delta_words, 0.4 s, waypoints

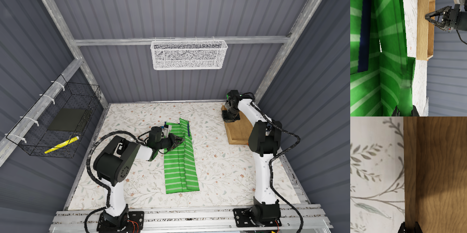R 338 755 584, 1 98 19, 100 0 -4, 8. L 37 727 424, 88 32 35, 33 -94 1, 11. Camera 794, -1 77 64, 100 1 0

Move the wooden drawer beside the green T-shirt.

R down 10 near 2 tipnear 1 open 12 L up 1 away 1 tipaway 0 open 17
